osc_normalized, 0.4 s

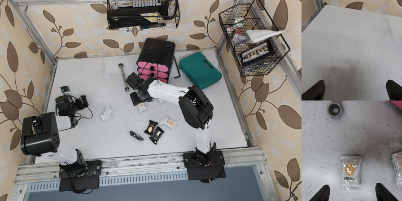R 334 -11 87, 35 12 -93, 33 -94 0, 63. L 373 357 70, 85 6 -52, 14 -98 11, 90. Camera -193 -37 969, 50 -3 -87, -8 -100 -1

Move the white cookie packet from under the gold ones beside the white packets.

[-0.003, -0.004, -0.002, -0.004, 0.001, 0.012, -0.42, 0.000, 0.000, 0.000, 0.000, 0.000, 0.000, -1.00]
